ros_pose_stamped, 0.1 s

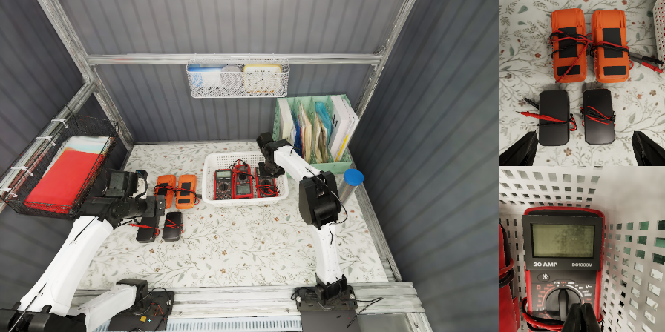R 464 -154 81, 26 -3 -96, 7 -100 5, 0. L 271 288 184, 52 0 -86, 1 -100 0, 85. Camera -119 -49 873, 63 -1 -78, -3 -100 0
right_pose: {position: {x: 0.4643, y: -0.1543, z: 0.0810}, orientation: {x: 0.990, y: 0.038, z: 0.133, w: 0.022}}
right_gripper: {position: 0.0000}
left_pose: {position: {x: 0.2711, y: 0.2879, z: 0.1839}, orientation: {x: 0.964, y: 0.004, z: 0.267, w: 0.000}}
left_gripper: {position: 0.0854}

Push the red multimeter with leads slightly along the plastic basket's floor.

right_pose: {position: {x: 0.4587, y: -0.1570, z: 0.0740}, orientation: {x: 0.992, y: 0.035, z: 0.115, w: 0.031}}
left_pose: {position: {x: 0.2712, y: 0.2879, z: 0.1840}, orientation: {x: 0.963, y: 0.004, z: 0.268, w: 0.001}}
left_gripper: {position: 0.0868}
